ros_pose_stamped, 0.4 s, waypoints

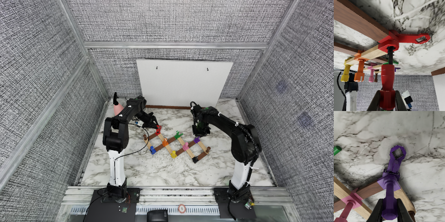R 328 -151 76, 0 0 -100, 5 -100 0, 19. L 383 125 106, -13 -65 -75, 98 -18 -2, 19. Camera -124 59 886, 64 0 -77, 0 -100 0
right_pose: {position: {x: 0.3276, y: -0.1514, z: 0.0759}, orientation: {x: -1.000, y: -0.023, z: 0.000, w: 0.000}}
right_gripper: {position: 0.0191}
left_pose: {position: {x: 0.3835, y: 0.1252, z: 0.1060}, orientation: {x: 0.717, y: 0.599, z: -0.279, w: 0.222}}
left_gripper: {position: 0.0193}

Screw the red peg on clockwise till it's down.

right_pose: {position: {x: 0.3275, y: -0.1513, z: 0.0758}, orientation: {x: -1.000, y: -0.023, z: 0.001, w: 0.001}}
right_gripper: {position: 0.0000}
left_pose: {position: {x: 0.3865, y: 0.1254, z: 0.1048}, orientation: {x: 0.718, y: 0.597, z: -0.274, w: 0.229}}
left_gripper: {position: 0.0054}
